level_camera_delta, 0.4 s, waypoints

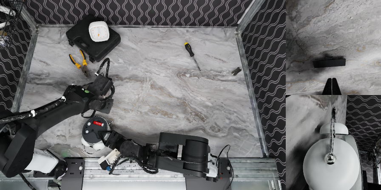R -155 804 131, -84 31 44, -29 -95 11, 53. L -163 812 270, 9 97 23, 95 -1 -31, 4. Camera 852, 1 93 37, 100 -1 0

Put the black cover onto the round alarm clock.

R500500500500500500460 L504493519508493498499
